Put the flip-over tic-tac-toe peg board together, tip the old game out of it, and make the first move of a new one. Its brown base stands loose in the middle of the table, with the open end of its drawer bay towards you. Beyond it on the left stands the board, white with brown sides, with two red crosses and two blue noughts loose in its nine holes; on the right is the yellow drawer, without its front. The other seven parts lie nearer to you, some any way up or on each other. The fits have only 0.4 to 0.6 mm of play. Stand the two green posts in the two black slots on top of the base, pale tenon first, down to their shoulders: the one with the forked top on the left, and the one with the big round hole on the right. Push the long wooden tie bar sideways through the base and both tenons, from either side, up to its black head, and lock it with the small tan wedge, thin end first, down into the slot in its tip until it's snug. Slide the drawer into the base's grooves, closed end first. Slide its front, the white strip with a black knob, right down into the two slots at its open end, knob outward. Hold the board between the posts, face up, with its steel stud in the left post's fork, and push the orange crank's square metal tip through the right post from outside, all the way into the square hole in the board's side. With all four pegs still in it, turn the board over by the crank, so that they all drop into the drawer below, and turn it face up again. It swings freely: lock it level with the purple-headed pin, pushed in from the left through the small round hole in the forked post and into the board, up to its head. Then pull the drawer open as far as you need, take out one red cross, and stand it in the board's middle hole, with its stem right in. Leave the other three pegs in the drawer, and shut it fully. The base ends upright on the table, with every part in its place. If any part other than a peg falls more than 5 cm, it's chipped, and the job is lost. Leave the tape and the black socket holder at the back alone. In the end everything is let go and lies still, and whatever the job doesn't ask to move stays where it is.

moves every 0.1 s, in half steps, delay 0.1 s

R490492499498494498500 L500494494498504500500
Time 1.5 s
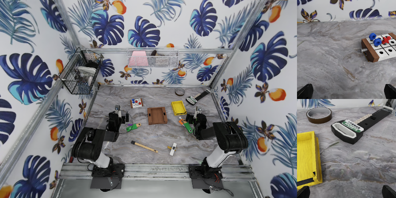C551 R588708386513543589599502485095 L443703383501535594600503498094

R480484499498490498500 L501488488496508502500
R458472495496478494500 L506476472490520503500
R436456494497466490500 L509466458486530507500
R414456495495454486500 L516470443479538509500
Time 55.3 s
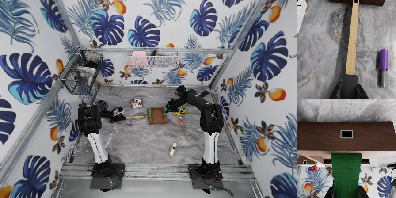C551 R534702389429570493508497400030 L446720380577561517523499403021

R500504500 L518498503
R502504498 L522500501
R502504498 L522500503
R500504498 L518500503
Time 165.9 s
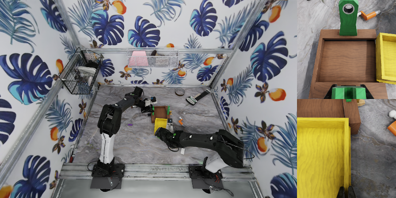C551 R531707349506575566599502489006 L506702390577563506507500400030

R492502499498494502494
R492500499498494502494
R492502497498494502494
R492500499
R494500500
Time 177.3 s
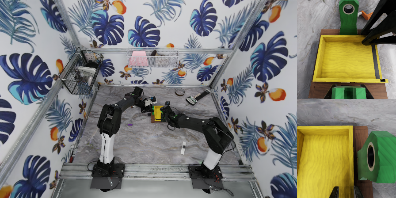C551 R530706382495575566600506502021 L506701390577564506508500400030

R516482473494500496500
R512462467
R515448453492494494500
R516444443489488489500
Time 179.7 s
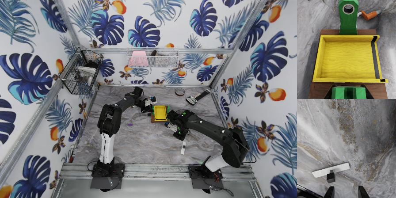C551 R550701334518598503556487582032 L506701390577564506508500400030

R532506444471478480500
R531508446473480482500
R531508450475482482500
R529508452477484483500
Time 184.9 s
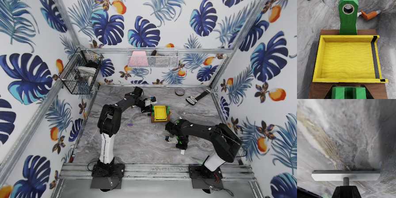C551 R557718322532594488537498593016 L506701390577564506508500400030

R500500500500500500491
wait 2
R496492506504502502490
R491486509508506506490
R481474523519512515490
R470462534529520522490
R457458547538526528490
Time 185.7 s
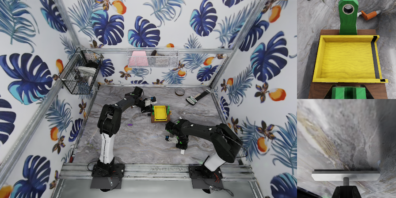C551 R556717322530595490539497592016 L506701390577564506508500400030

R450460555544530533490
R446466563546532535490
R444466565548532535490
R446468565548534535490
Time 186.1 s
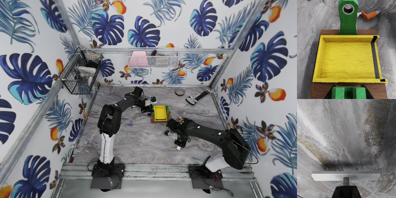C551 R551712328517598504551488585016 L506701390577564506508500400030

R448472565550534535490
R450474565550534535490
R448472567550534535490
R444468569552534537490
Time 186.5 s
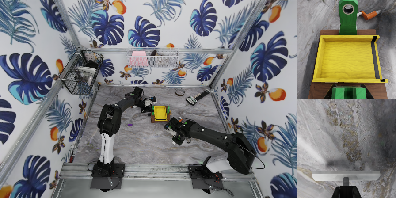C551 R546710335506598521564481574016 L506701390577564506508500400030

R441464570554534539490
R441462570556534540490
R441460574555534542490
R441456576555536544490
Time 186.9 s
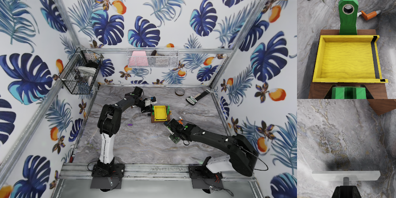C551 R541709342498592539576476561016 L506701390577564506508500400030

R441454576557536544490
R439452576557536546490
R439452576557536546490
R443454577557536546490
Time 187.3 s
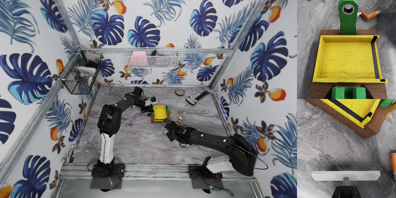C551 R535707349492581558586477545016 L506701390577564506508500400030

R443454575557538546490
R443450573557538546490
R443446573557536548490
R458446557547530541490
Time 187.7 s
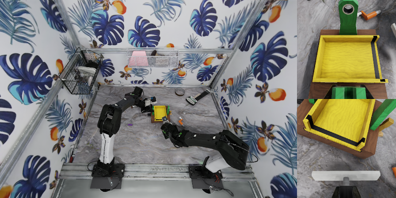C551 R529707357491567574594480529016 L506701390577564506508500400030

R465446550544528541490
R465446546542526539490
R470454536536520532490
R472458532532518530490
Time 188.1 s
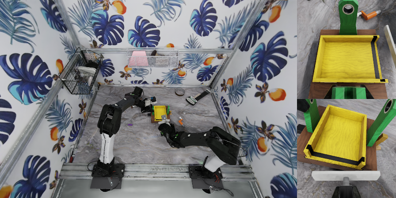C551 R526706363493555583598487517016 L506701390577564506508500400030

R474454530532518530490
R474458528530518530490
R474462526528516528490
R476460525528516530490
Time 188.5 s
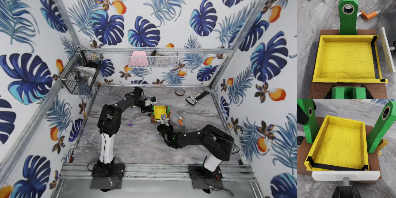C551 R524706365494547588599490512016 L506701390577564506508500400030

R474460524528516530490
R474460524526514530490
R474460524524510530490
R473460520520506529490
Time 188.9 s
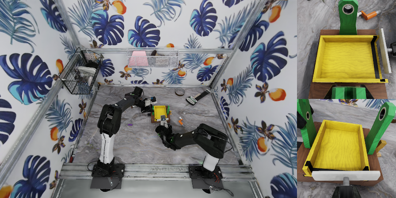C551 R524706366499541591599491506016 L506701390577563506508500400030

R473458518516504527490
R473458516514502527490
R473460516514502527490
R473460516514500525490
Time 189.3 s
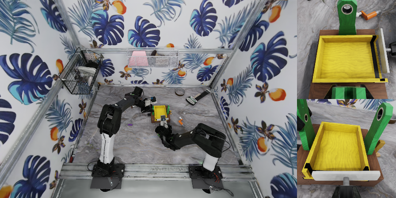C551 R524706367500539592600492504016 L506701390577563506508500400030

R473460516512500525490
R473462514513500523490
R475462514511500521490
R477464513511498517490
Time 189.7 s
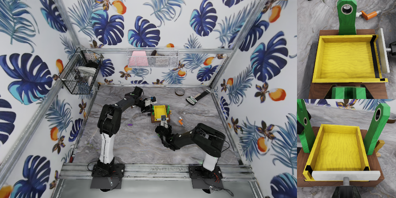C551 R523706367499538593600496502016 L506701390577563506508500400030

R479466513509498515490
R485474509507498510490 L500502496
R496490502 L500502496
R521522489495502488490 L500502496
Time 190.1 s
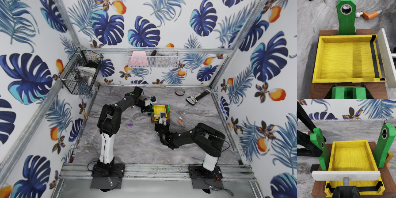C551 R518698370493530595599510504016 L506701391577563507508501400030

R527534486491502481490 L502502496
R527532486491502481490
R523526489493502486490
R516516493495502490490
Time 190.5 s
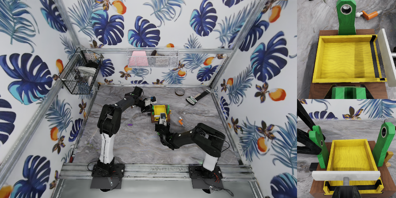C551 R519700369493532595600507505016 L506701391577563507508501400030

R510506497498504494490
R506500500
R504496500
R502494502
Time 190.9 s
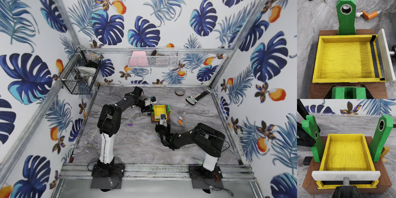C551 R521702368496534594600502504016 L506701391577563507508501400030

R498494502
R498494502
R498496500
R498496502
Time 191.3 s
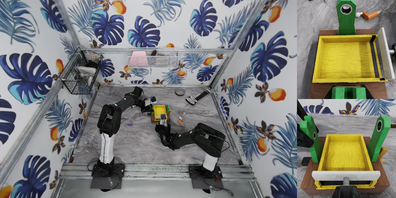C551 R521702368497534594600502503016 L506701391577563507508501400030

R496496502
R498496502
R496496502
R498498504500498502490
R500500506502496502490
R497502508502494504490
R497504508502492504490
R498508504500492502490
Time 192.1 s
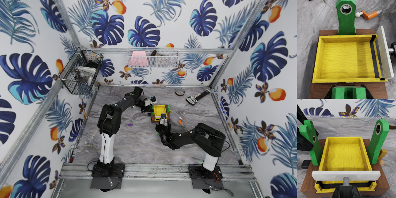C551 R521701369496532595600504503016 L506701391577563507508501400030

R498512500498492500490
R498514498498494498490
R498516496496494498490
R500516496496494498490
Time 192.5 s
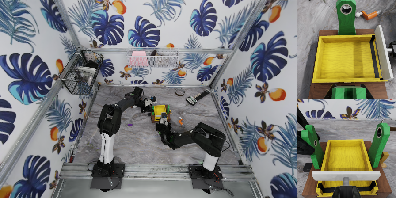C551 R521700370495531595600505504016 L506701391577563506508500400030

R500516496
R500512498
R498508500
R498506500
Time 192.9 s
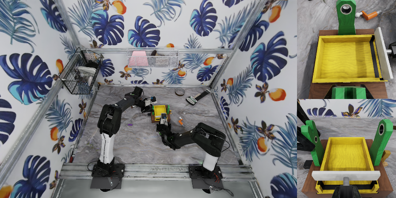C551 R521701370493532594600505506016 L506701391577563506508500400030

R500506500
R502506500
R502506500
R502506500
hold
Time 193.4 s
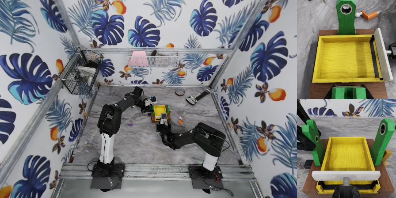C551 R521701370492532594600505507016 L506701390577563506508500400030

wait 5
R502500500
R504502498
R504502498
R504502498
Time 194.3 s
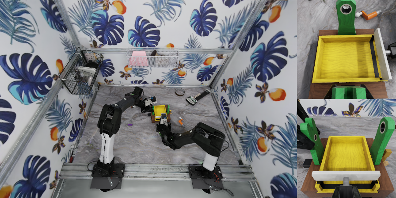C551 R521702369493533594600504506016 L506701390577563506508500400030

hold
hold
hold
hold
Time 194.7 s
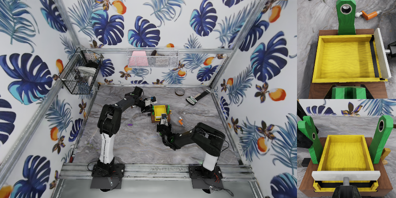C551 R522702369493533594600504506016 L506701390577563506508500400030

R500500500
R500502500
R500506500
R498510500
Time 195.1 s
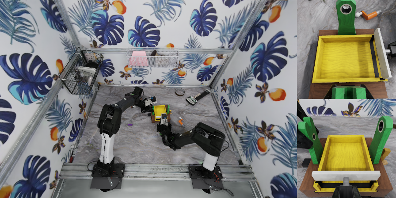C551 R522702369493533594600504506016 L506701390577563506508500400030

R498514500
R500514502
R500510502
R498506502
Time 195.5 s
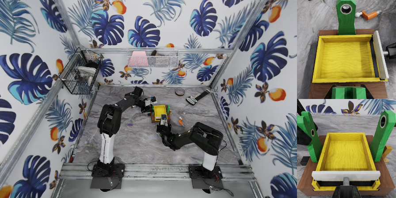C551 R522704369493533594600504506016 L506701390577563506508500400030

R498504500
hold
hold
hold
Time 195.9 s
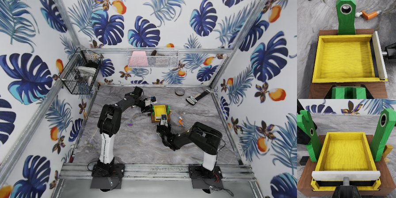C551 R522705370493533594600504506016 L506701390577563506508500400030

hold
R500502500
R500508502
R500514502
R500516500
R500518500
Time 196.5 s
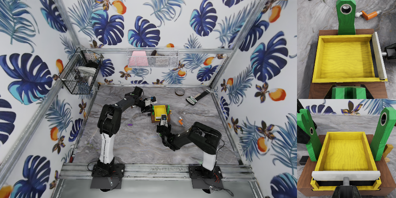C551 R522706370493532594600504506016 L506701390577563506508500400030

R498516502
R498510502
R498508502
R500504502
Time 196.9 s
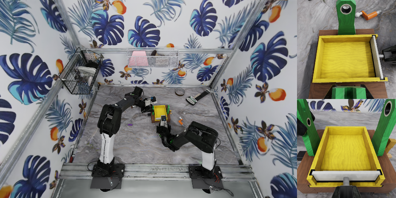C551 R522709370493533594600504506016 L506701390577563506508500400030

hold
hold
hold
hold
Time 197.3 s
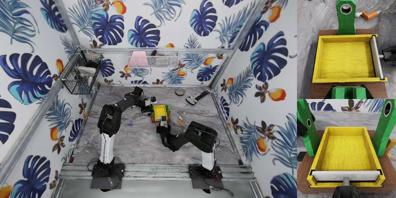C551 R522709370493532594600504506016 L506701390577563506508500400030

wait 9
R500500500500500500507 L500500500500500500507
R500496500
R500498500500500500516 L500500500500500500516
R500498500500500500515 L500500500500500500515
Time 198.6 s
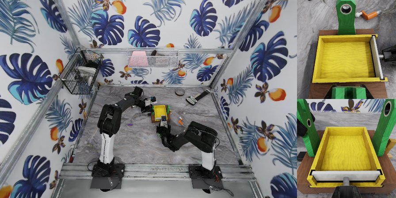C551 R522709370493532594600504506018 L507701390577563506508500400033

R500496500500500500510 L498502504502498502510
R498496500 L485506513504494506500
R498496500 L485506513502494506500
R498496500 L485506513502494506500
R498496500 L487506513502494506500
R498496500 L487506513504494506500
R498492494 L483498513504494506500
R501488490 L479492511502494506500
R503476478 L467472510502494506500
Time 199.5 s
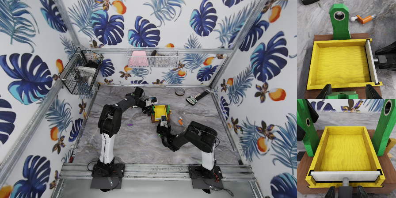C551 R522709370493533594600504506030 L508701389579561503505499400045

R504462466 L453452511504494504500
R508456462500500502500 L433440520504492502500
R516458465496500500500 L420430531508492499500
R522474473492502497500 L430430532510494497500
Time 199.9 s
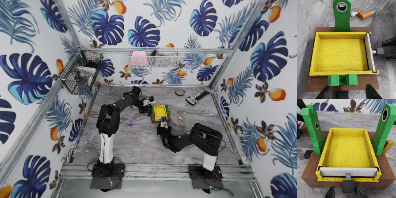C551 R521705366490533594600504509030 L501699389577563503508495400045

R529486480486498493500 L430444536512494493540
R531496486481494491500 L430460536511496491540
R537500488477492490500 L423468539511496489530
R529502492480494493500 L442470536511496491509
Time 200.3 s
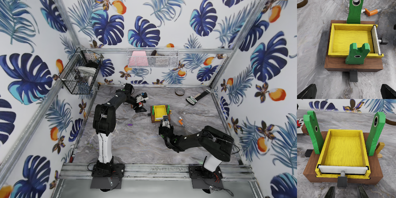C551 R524701364490538592599502510030 L490695394579561508512497401087

R529508492477490490500 L443490538509496491505
R529514492473488488500 L441510538504496492500
R534508496471486488500 L433520544503496490500
R522500495476488492500 L441516538503496492500
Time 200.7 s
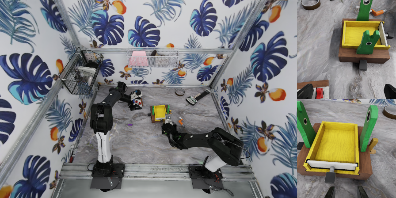C551 R530702364489549587599499513030 L480693399581558513516499401093

R518496497476486492500 L439518538504494492500
R516496497474484492500 L441518538505496490500
R524492502473484490500 L435524546507494490500
R516490499480486493500 L445522539504496492500
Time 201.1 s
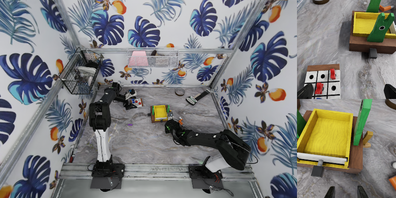C551 R535703365488560579598497517030 L470697405582555516519499402093

R516492497478482493500 L446532537503494492500
R522496495475480490500 L449536539505496490500
R526492502473482490500 L447540543505496490500
R532488504469480490500 L454544537503496492500
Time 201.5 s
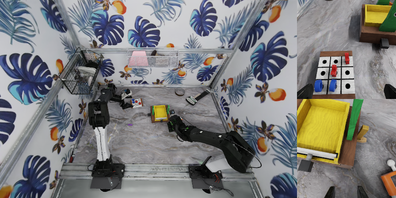C551 R539703366487570570597495523030 L462703410584552519523499403093

R534490500463476488500 L464540530502496494500
R542496497457472485500 L481522517
R545504491451470483500 L491508513
R545516485447468483500 L495498514506500496500
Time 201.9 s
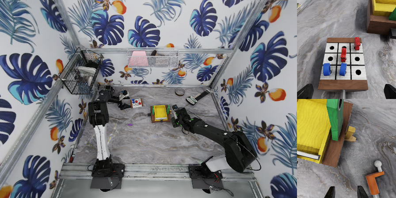C551 R546700370487580558595495529030 L457709413584550520525497403093

R547524481445468480500 L493498514
R546522477445468482500 L493500514
R540518476449470485500 L493500514
R530512476459474489500 L493502512
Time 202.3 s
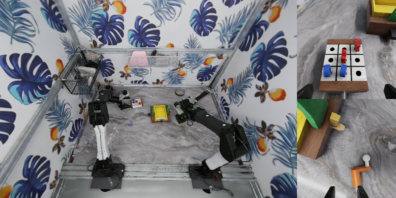C551 R554703373489593536591494540030 L457709413585549520524498403093

R524512473464478492500 L494504508
R520512475468480492500 L496504504
R519510481472484494500
R517508485476486494500
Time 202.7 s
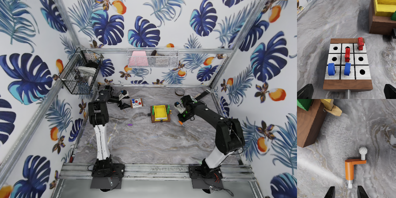C551 R558705373492597521587497549030 L456709414585548522525500403093

R515506485478488497500
R513506485480490497500
R511508487480490497500
R509508487484492499500
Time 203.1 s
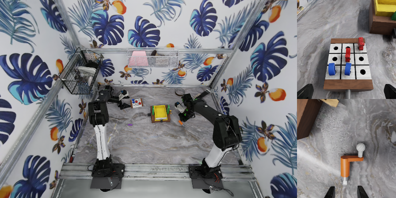C551 R561706373494599513585498553030 L456709414585548522525500403093

R505504488486494499500
R501502486490496501500
R499498490492496501500
R499498490494498502500
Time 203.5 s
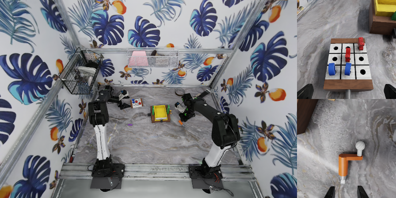C551 R562707373495599510584499554030 L456709414585548522525500403093

R499498490494498502500
R499498492
R498500494
hold
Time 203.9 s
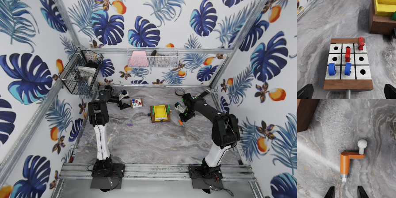C551 R562707372494600508584500555030 L456709414585548522525500403093

hold
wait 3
R500510502 L506506502
R498520502500502500500 L514514503
R498538502500504500500 L524526508
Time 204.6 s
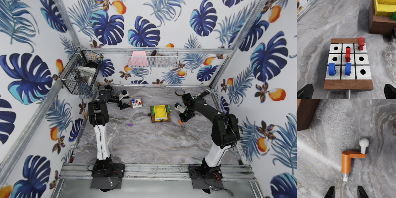C551 R561707371494600507583501555030 L456709415585548522525500403093

R498548502500506502500 L530536506
R498552500498506500500 L536544502
R498540500500506500500 L528542498492498501500
R498534502502506500500 L520538499494498502500
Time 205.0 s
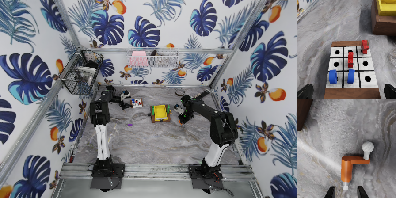C551 R561713372494600505584502555030 L460711416585547522524502403093

R500530500502506502500 L514532501494496502500
R498530500500506500500 L514534501494496502500
R498530498 L516536497494498502500
R500530498 L516536495492498503500
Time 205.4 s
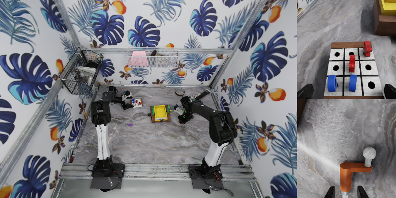C551 R561716372494600506584502554030 L462713417585547523525502403093

R500528496 L514534495492498503500
R500526496 L514532495494498504500
R500522494 L508530495494498504500
R500516494 L506530492494498504500
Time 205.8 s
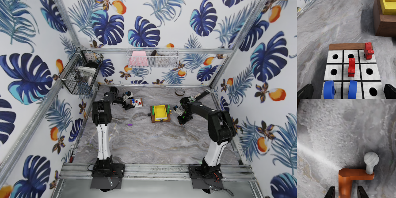C551 R561719373494600506584502554030 L464715417586546522524502403093

R501514492 L502526494494498504500
R501512492 L503524492492498503500
R501512492 L503524492492498503500
R501512490 L503522492492498503500
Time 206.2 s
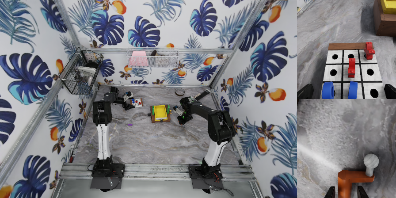C551 R561719373494600507584502554030 L464716418586546522524502403093

R503510492 L501520492494498504500
R502506496 L500516494496498504500
L498510498
hold
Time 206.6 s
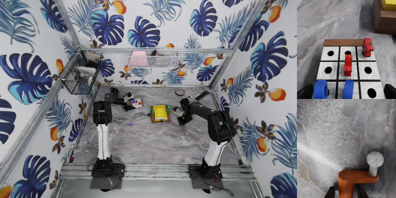C551 R561721372494600506585502552030 L465718416585548521525499403093

hold
hold
hold
R500500500500500500476 L500498500500500500472
